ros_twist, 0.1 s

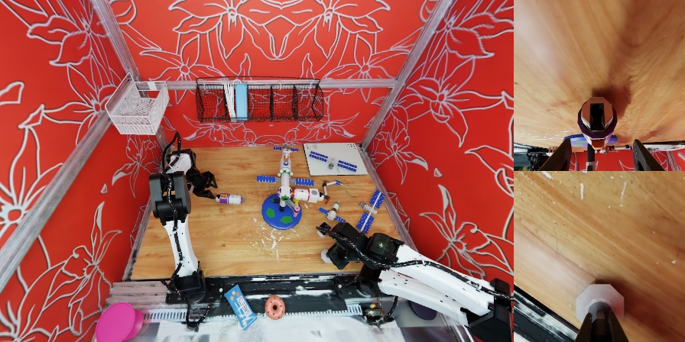R 107 -196 61, 29 22 -93, 60 -80 0, 16. L 394 273 67, -3 -51 -86, 99 -14 5, 55. Camera -148 96 863, 64 -2 -77, -3 -100 1

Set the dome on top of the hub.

right_twist: {linear: {x: 0.000, y: 0.000, z: 0.000}, angular: {x: 0.00, y: 0.00, z: 0.00}}
right_gripper: {position: 0.000}
left_twist: {linear: {x: -0.002, y: -0.015, z: -0.026}, angular: {x: -0.01, y: -0.02, z: 0.02}}
left_gripper: {position: 0.055}
